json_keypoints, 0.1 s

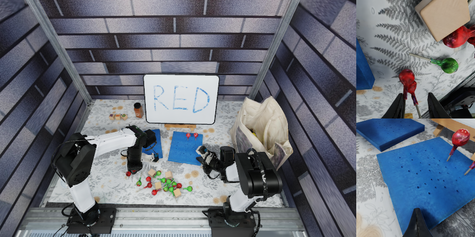R 273 -180 31, 52 69 -51, 80 -59 3, 0. L 203 151 58, -19 23 -95, -96 -27 12, 35. Camera -142 -76 873, 64 0 -77, 0 -100 0
{"right": {"points": [210.4, -262.3, 91.8, 265.2, -174.1, 30.8, 281.2, -185.9, 31.3]}, "left": {"points": [225.7, 123.1, 172.1, 176.8, 143.4, 61.0, 229.2, 158.1, 54.2]}}

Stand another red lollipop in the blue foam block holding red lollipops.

{"right": {"points": [206.1, -263.8, 85.3, 258.5, -177.5, 19.7, 274.4, -189.6, 19.5]}, "left": {"points": [233.0, 120.3, 185.4, 191.9, 136.6, 70.5, 245.0, 151.1, 66.8]}}
